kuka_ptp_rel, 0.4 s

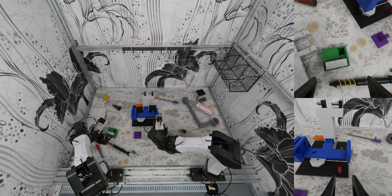R joints 66 95 47 8 56 35, 279 -12 141, 94 7 -35, 7 -100 0, 29. L joints 33 64 37 -50 38 54, 222 334 102, 50 -39 -77, -47 -87 14, 83. Camera -129 58 895, 64 0 -77, -1 -100 -1

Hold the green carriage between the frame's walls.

R: GRIP(29.3)
L: PTP_REL {A1 -12.16, A2 -3.01, A3 -7.77, A4 15.86, A5 -10.19, A6 -17.31}
L: GRIP(83.6)
